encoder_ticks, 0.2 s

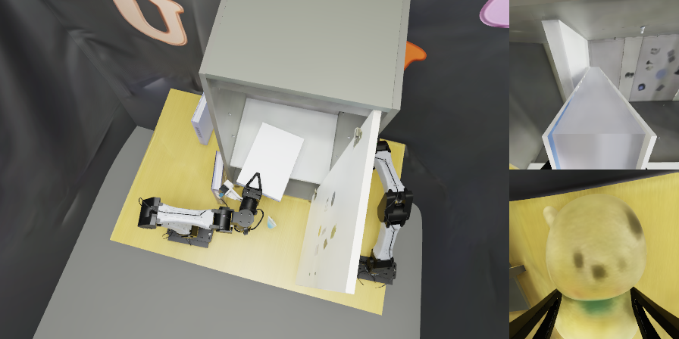R joints 16 125 107 -60 4 29, 457 -281 77, 21 -1 -98, -23 -97 -4, 94. L joints -84 68 54 10 -79 -91, 195 141 356, 100 -8 -1, 1 -5 100, 31. Camera -148 83 1519, 30 6 -95, 19 -98 0
2234,3469,3262,1363,2097,2375,94,1095,2822,2659,2163,1148,1010,31

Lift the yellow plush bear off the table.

2241,3475,3284,1325,2121,2419,94,1100,2811,2633,2203,1130,1015,0
